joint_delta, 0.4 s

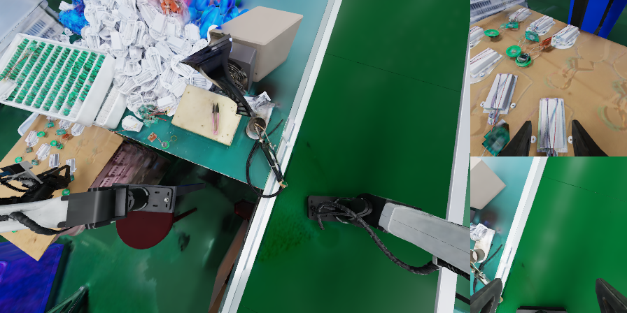R joints -12 78 98 -84 -7 -10, 276 -350 306, 44 3 -90, 0 -100 -3, 94. L joints 98 150 84 -13 58 77, 80 762 -103, 82 22 -52, 26 -97 0, 41. Camera 74 4 442, 17 3 -99, 5 -100 -2

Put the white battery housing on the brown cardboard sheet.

L487249325600433364501
